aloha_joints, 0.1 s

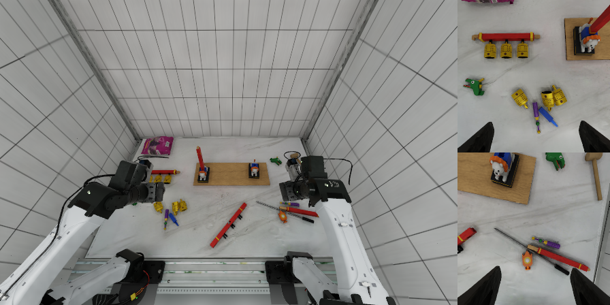R joints -4 63 64 -63 -2 -14, 257 -312 197, 46 -1 -89, 17 -98 10, 73. L joints -20 59 64 -64 -11 -17, 245 244 215, 53 0 -85, 0 -100 -1, 92. Camera -47 -62 794, 64 1 -77, 0 -100 -1
[-0.352, 1.032, 1.122, -1.114, -0.184, -0.302, 1.00, -0.068, 1.095, 1.115, -1.106, -0.030, -0.247, 0.80]

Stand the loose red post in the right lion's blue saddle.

[-0.352, 1.032, 1.122, -1.114, -0.184, -0.302, 1.00, -0.149, 1.183, 1.112, -1.128, -0.082, -0.553, 0.65]
